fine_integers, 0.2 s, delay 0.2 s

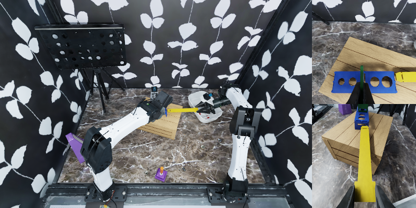R 435 -200 142, -5 88 -47, 100 8 5, 33. L 395 70 211, 73 5 -69, 8 -100 0, 4. Camera -120 63 871, 63 0 -78, 1 -100 1
43501,-19977,14174,-14666,-16429,-9435,3329,39467,6979,21075,-28592,-1109,-12333,363

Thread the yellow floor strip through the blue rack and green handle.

42563,-19894,14288,-14680,-15805,-8965,2188,39206,6776,20314,-28657,-970,-12015,0
